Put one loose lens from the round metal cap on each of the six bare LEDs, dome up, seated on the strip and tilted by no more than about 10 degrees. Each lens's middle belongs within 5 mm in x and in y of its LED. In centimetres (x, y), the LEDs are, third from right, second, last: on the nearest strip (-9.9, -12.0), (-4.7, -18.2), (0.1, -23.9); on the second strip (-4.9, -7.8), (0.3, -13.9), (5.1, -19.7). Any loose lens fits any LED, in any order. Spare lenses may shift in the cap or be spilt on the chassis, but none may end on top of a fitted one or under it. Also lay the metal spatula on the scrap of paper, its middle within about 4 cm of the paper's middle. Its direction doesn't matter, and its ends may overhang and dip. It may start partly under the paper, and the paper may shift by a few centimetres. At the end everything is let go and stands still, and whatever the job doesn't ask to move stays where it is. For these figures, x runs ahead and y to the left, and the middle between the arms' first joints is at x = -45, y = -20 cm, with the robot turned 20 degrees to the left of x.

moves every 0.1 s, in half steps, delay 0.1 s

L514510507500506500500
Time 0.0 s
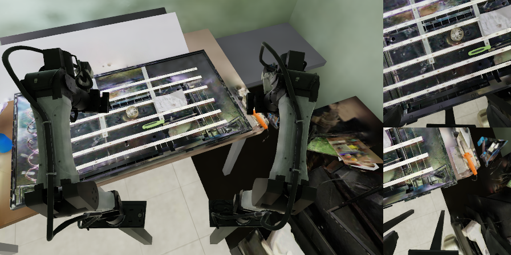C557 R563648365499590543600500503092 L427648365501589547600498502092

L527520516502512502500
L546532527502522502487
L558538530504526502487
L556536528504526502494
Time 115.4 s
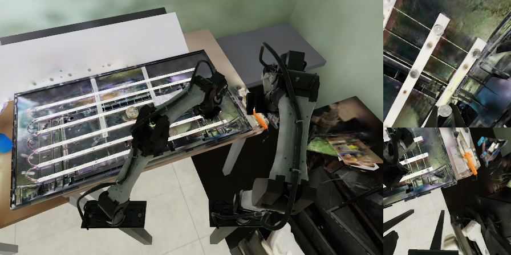C557 R563648365499590543600500503092 L526708395517597515576497435014

L509534491494508506500
L509528491494508506500
L509526491496508504500
L509520491498506502500
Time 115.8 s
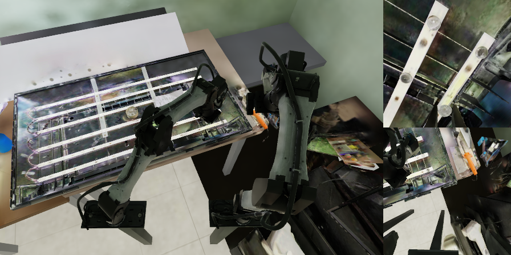C557 R563648365499590543600500503092 L526712394514598512576497435014

L509518491498506502500
L507524488496506504500
L505526486494506506500
L505528486494506506500
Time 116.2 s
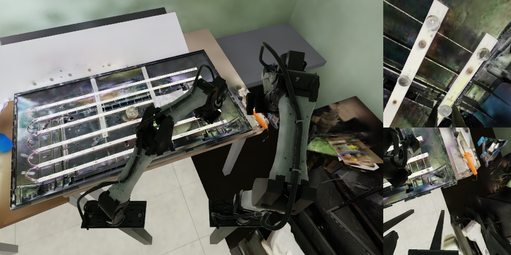C557 R563648365499590543600500503092 L526715394514598511576497435014

L507524488496506504500
L509516491498506502500
L509508493498506502500
L509508493498506500500
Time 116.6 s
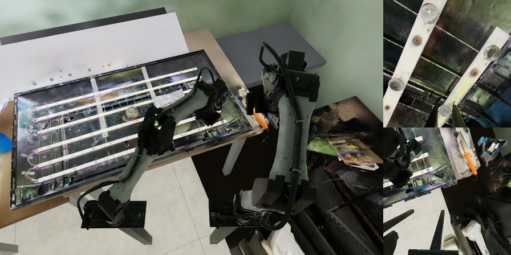C557 R563648365499590543600500503092 L525717394512599509576497435014

L509506491498506500500
L509504491500506500500
L509504491500506500500
L507504492500506500500
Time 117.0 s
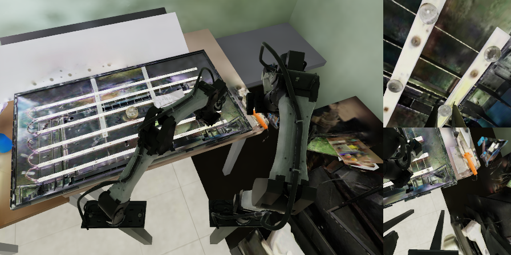C557 R563648365499590543600500503092 L526717394512599509575497434014

L505506492
L500504494
L498504496
L498502496
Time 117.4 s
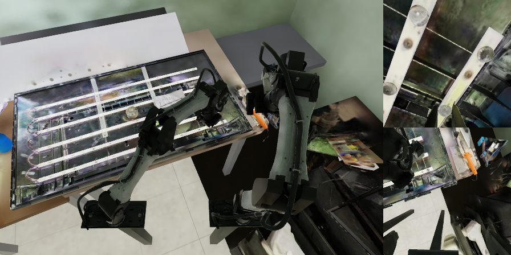C557 R563648365499590543600500503092 L526718393512599509574497433014

hold
hold
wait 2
L500498500500500500514
L500498500500500500514
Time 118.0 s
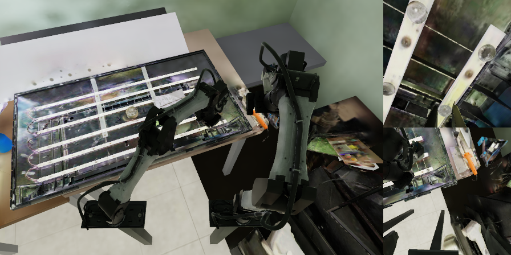C557 R563648365499590543600500503092 L526718393512599509574497432019

L500498500500500500508
hold
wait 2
L500490502
L502480504502500498500
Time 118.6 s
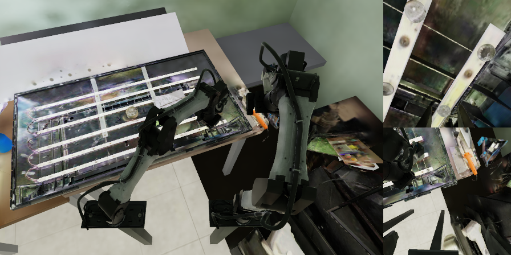C557 R563648365499590543600500503092 L526719393512599508574497432027

L504468506506500494500
L509456511509500493500
L509444511511500491500
L509430511513500489500
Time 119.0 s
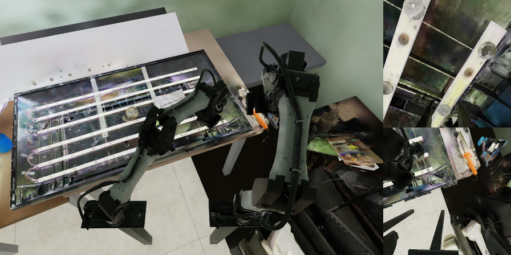C557 R563648365499590543600500503092 L526719392512599508574497432027

L503408512513498489500
L495392514515498491500
L468400520517496491508
L445410532519496489508
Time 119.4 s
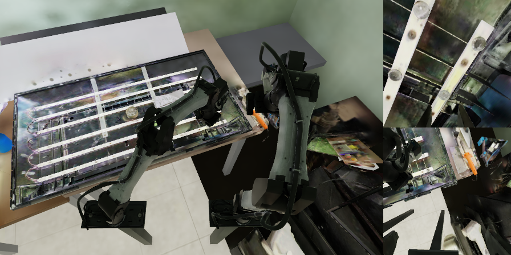C557 R563648365499590543600500503092 L526711392513599510573497432030

L436426529517496493505
L419448534514496497500
L413468532512496497500
L406476527512498499500
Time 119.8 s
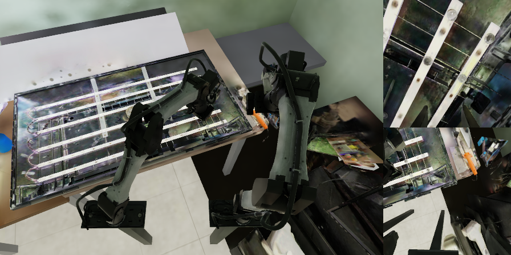C557 R563648365499590543600500503092 L515705396516597516575498434034

L430470521510498499500
L432466523512498499508
L428466525512498497508
L416468524512500497505
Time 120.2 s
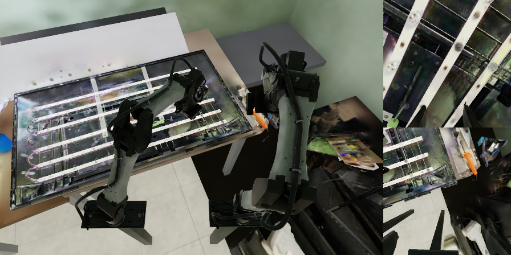C557 R563648365499590543600500503092 L504706398515597518576500435042

L430468523512498497500
L432468523512500497500
L428470521512500497500
L418472520512500497500
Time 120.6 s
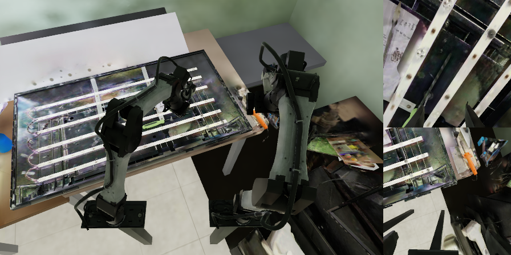C557 R563648365499590543600500503092 L492705401516596521577502436042

L432470519510500497500
L432470521510500497508
L430472521512500497508
L420472522512500497500
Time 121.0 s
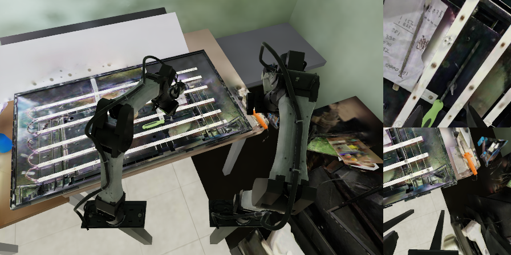C557 R563648365499590543600500503092 L480705404516596524578503437050

L434472519510500497500
L434470519512500497500
L432472519512502497500
L420472520512500497500
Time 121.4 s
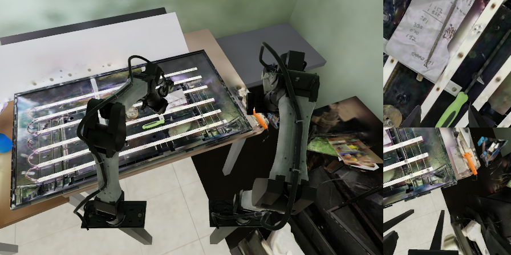C557 R563648365499590543600500503092 L469705406516595526579504438050

L434472519512500499500
L435474517512500499510
L431474517512502499510
L420472520512502497505
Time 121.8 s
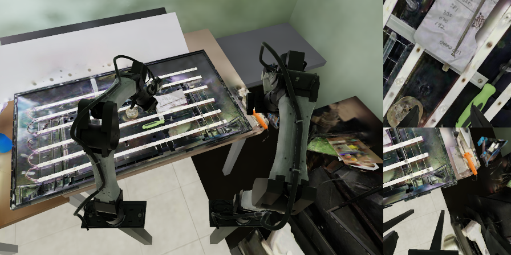C557 R563648365499590543600500503092 L458705409516594529579505439059

L435472517512500497500
L436474519512500497500
L435476517512500499500
L434478519512502499500
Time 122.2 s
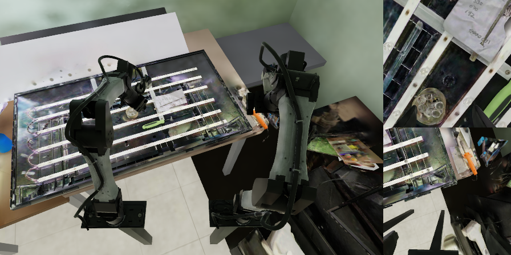C557 R563648365499590543600500503092 L447705412516593532580506441059

L441480518510500499500
L457492513506502498500
L471502514502502498500
L475510514
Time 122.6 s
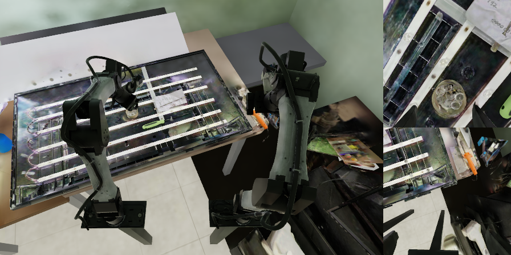C557 R563648365499590543600500503092 L439704412516593534581507441059

L475516514500500498500
L479512514
L485512513498500498500
L489512513
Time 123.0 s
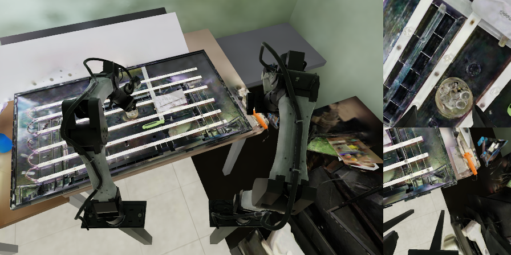C557 R563648365499590543600500503092 L437707412516593532580506441059

L489514515498500498500
L489514513
L489514513498498498500
L489508513
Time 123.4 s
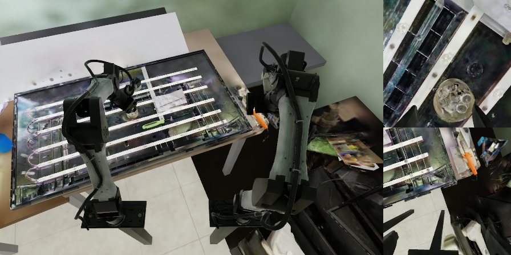C557 R563648365499590543600500503092 L437710412517594530580504440059

L489504513
L489498515
L489494515
L489494515
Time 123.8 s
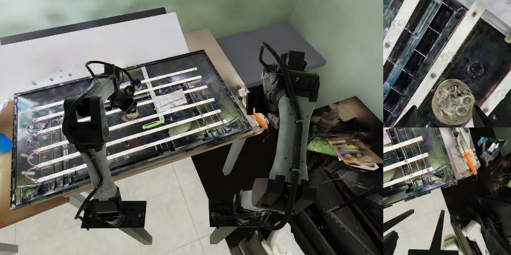C557 R563648365499590543600500503092 L437711412517594529580504440059

L489494515
L491496511
L496500506
hold
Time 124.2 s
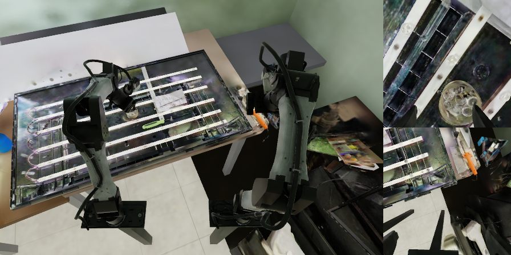C557 R563648365499590543600500503092 L435710414517594530581504441059

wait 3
L498506496496492498500
L498512494492484495500
L498518494490480495500
L498518494490478495500
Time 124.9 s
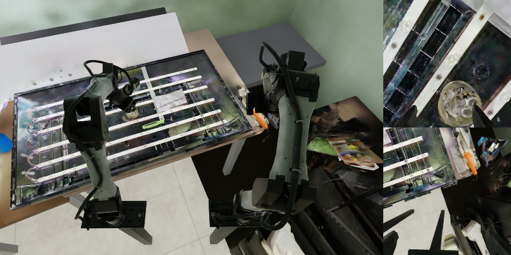C557 R563648365499590543600500503092 L435712413518594528583501444059

L498516494492482495500
L498514496494488498500
L496514496494492500500
L496516496494494500500
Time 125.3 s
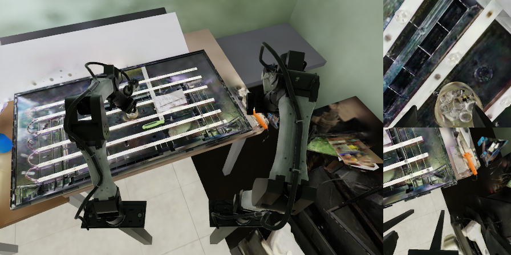C557 R563648365499590543600500503092 L435714413518595526585498448059

L498510498498494500500
L498504500498494500500
L498506498
L498504500
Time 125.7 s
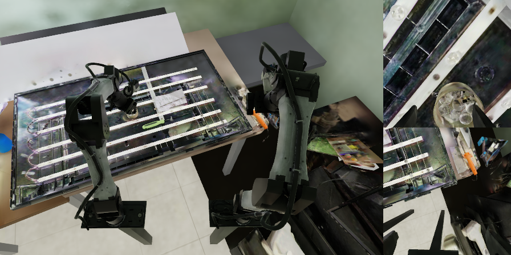C557 R563648365499590543600500503092 L435715412518595525586497448059

L496504498
L498506498
L498504498
L498504498
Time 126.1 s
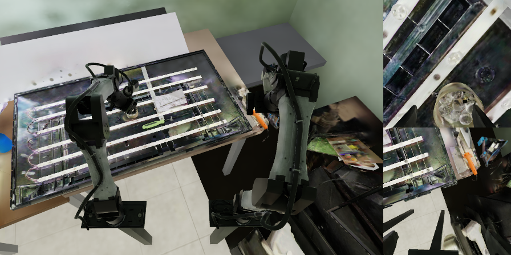C557 R563648365499590543600500503092 L435715412518595525587497450059

L498504498
L498504498
L498504498
L498504498
L498504498
L498504498
L498504498
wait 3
L500502498500500500463
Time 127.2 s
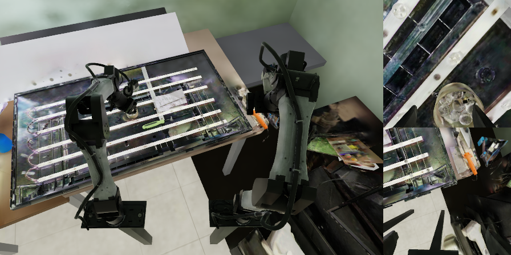C557 R563648365499590543600500503092 L435715412518595525587497451059

L500502498500500500463
L498502498500500502482
L498504496
L500504496
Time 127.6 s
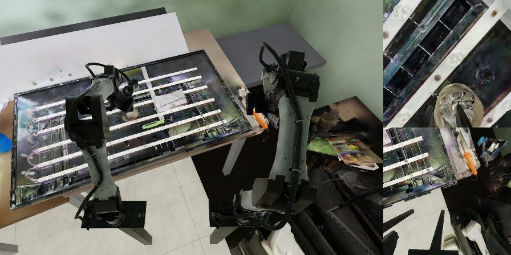C557 R563648365499590543600500503092 L435715413518595526587497451023

L500504496
L500504496
L500502496
L500502496
L500502496
L500502496
L500502496
L500502496
L500502496
L500494498500500500500
L500484500504500500500
L500478500
L500472502506500500500
L500468502508500501500
L500464502508500501500
L500464502508500501500
L500464504508500501500
L500464504508500501500
L500464504508500501500
L500464504508500501500
L500464502508500501500
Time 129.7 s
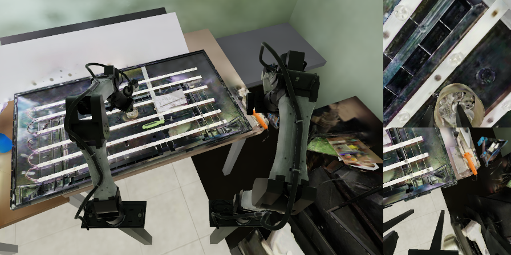C557 R563648365499590543600500503092 L435715413517595526587498451023

L502466504508500501500
L504470504506502498500
L504478504
L504488504
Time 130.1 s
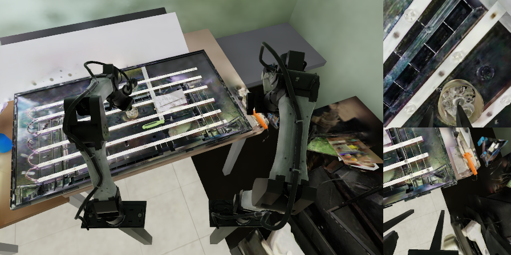C557 R563648365499590543600500503092 L434712412516595528587500451023

L504492506
L504492506
L504492506
L504492506
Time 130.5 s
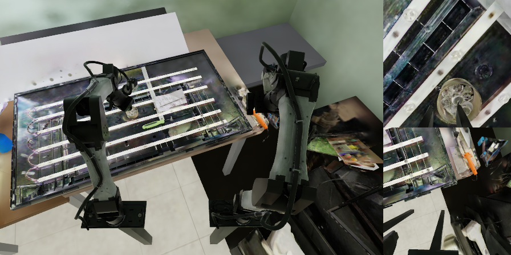C557 R563648365499590543600500503092 L435712412516595528587499451023

L501492508
L500494506
L500498504
hold
